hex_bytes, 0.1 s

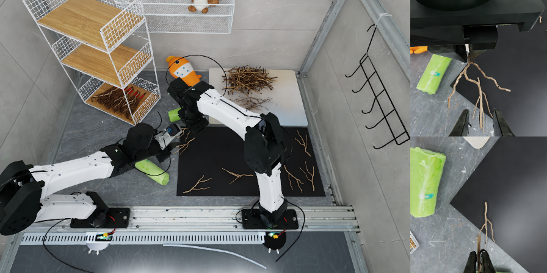R -30 756 494, -6 97 22, 63 21 -75, 4. L -92 752 425, 62 53 57, 55 21 -80, 26. Camera 891, 2 86 51, 100 -3 0

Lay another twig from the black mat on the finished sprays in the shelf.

800800800800800800FFF800800800800800800B42
